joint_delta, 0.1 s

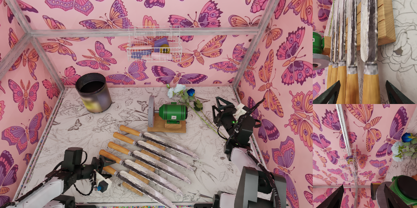R joints -15 74 30 44 -32 90, 392 -321 253, 96 28 0, -1 1 -100, 62. L joints -8 56 9 -8 46 110, 175 156 56, 29 -77 -57, -59 33 -74, 73. Camera -119 -51 882, 63 0 -77, -1 -100 -1

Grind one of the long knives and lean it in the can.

R500500500500500500499 L495545486596527488499
